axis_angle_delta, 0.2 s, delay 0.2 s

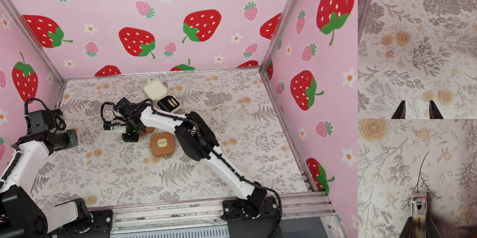R 336 177 19, 2 48 -87, 100 -5 0, 17. L 291 374 121, 51 9 -86, 18 -98 0, 29. Camera -136 -45 849, 56 -2 -83, -7 -100 -2

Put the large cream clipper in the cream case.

right position: 0.2 0.0 2.6; rotation: 0.75 -0.65 -0.08 1.2; gripper: 1.1
left position: 0.0 0.0 0.0; rotation: 0.93 -0.21 0.29 0.1; gripper: 2.9
